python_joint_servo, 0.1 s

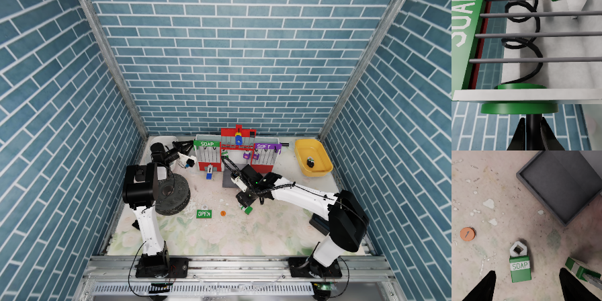R joints 46 96 68 -40 5 1, 272 -37 99, 31 21 -93, 69 -72 7, 68. L joints 7 123 65 57 56 90, 525 226 172, 65 -76 0, 0 0 -100, 16. Camera -126 60 893, 64 -1 -77, 0 -100 1
right.servo_j([0.808, 1.675, 1.189, -0.707, 0.083, 0.024])
right.gripper.move(0.068)
left.servo_j([0.128, 2.141, 1.138, 0.994, 0.982, 1.574])
left.gripper.move(0.016)

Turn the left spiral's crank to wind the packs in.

right.servo_j([0.799, 1.709, 1.226, -0.895, 0.012, -0.021])
right.gripper.move(0.069)
left.servo_j([0.121, 2.147, 1.093, 0.956, 0.912, 1.598])
left.gripper.move(0.012)
